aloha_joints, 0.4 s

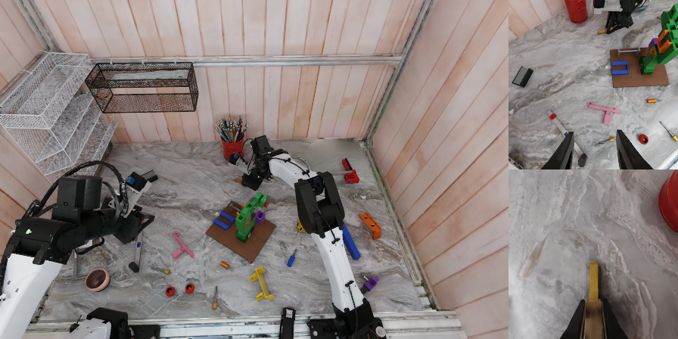R joints 23 139 116 -36 -20 -36, 510 -32 18, 25 50 -83, 89 -46 -1, 14. L joints -12 52 67 -60 14 20, 238 219 256, 58 -37 -73, -59 -81 -6, 39. Camera -115 -55 858, 63 -1 -77, -3 -100 -1
[-0.201, 0.905, 1.163, -1.051, 0.241, 0.345, 0.37, 0.398, 2.423, 2.025, -0.625, -0.357, -0.620, 0.13]

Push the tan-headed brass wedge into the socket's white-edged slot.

[-0.280, 1.165, 1.456, -1.091, 0.564, 1.050, 0.28, 0.393, 2.019, 1.700, -0.472, -0.428, -0.664, 0.00]
